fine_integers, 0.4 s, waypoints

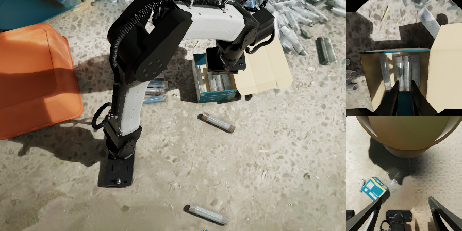R 277 -273 307, 44 0 -90, 1 -100 0, 94. L 270 467 60, -5 21 -98, 99 10 -3, 24. Camera 145 1 750, -1 42 -91, 100 3 0
27744,-27320,30734,30605,209,7063,9400,26955,46652,6038,-19875,-21887,-1872,2420

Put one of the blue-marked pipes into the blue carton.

27740,-27304,30739,30613,213,7069,9400,22881,44632,10880,-23883,-18004,-2631,2360
